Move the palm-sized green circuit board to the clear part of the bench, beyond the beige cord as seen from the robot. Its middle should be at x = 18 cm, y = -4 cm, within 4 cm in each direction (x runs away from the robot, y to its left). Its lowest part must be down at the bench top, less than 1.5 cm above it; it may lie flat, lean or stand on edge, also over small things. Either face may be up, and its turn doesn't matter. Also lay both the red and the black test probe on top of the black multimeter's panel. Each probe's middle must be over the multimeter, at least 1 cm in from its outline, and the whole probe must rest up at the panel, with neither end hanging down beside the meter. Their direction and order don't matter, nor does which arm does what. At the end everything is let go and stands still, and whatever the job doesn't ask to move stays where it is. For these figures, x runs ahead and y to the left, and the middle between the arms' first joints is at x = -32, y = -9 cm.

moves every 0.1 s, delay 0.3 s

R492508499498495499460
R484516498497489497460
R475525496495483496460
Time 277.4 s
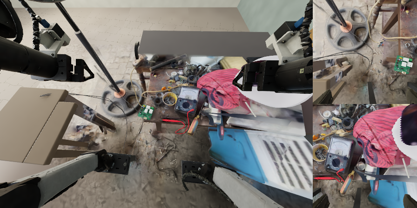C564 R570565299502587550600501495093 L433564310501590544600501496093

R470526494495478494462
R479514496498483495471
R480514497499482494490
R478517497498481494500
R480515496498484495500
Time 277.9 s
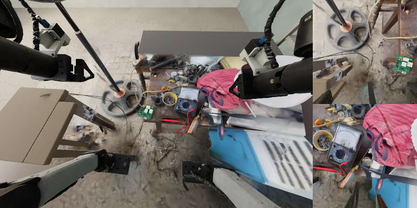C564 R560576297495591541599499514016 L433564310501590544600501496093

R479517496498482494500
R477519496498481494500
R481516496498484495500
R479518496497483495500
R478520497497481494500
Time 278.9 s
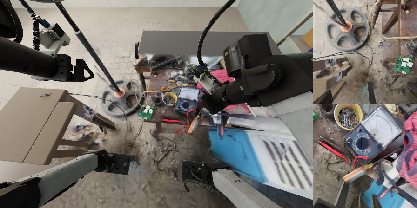C564 R542591294490595529584493554016 L433564310501590544600501496093

R477524497495481495500
R480520497496484496500
R479523496495482495500
R478525496495481495500
R482521496496484495500
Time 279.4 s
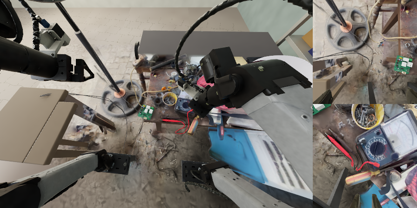C564 R532602292489598519568493573016 L433564310501590544600501496093

R481526495494482495500
R481528495494481495500
R485523496495484496500
R485528494494482495500
R485528495495481495500
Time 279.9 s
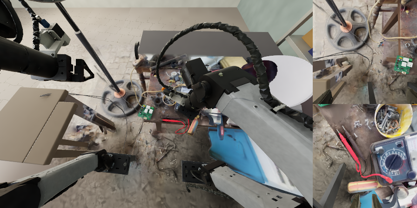C564 R524611291491599511551495586016 L433564310501590544600501496093

R487525495495483495500
R489526495495483495500
R492522496495485496500
R493522495495485496500
R494521494495486496500
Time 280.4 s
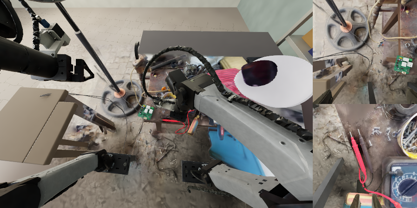C564 R518621290494600504533498594016 L433564310501590544600501496093

R497514494496490497500
R499512494496491497500
R500511494496492497500
R500512493496492497500
R500513492495492497500
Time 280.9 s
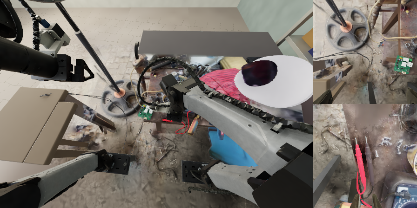C564 R515628290496600501520500598016 L433564310501590544600501496093

R500512492495493497500
R499512493495493497500
R500510492496494497500
R501507492496495498500
R502505492497496498500
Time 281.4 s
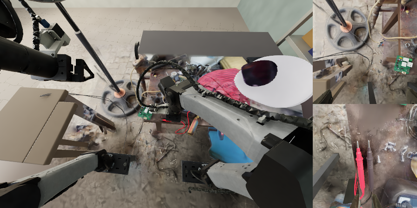C564 R514631290498600499514502599016 L433564310501590544600501496093

R503504492496497498500
R503504492496498498500
R503503492496498498500
R503503492496498498500
R503503492496498498500
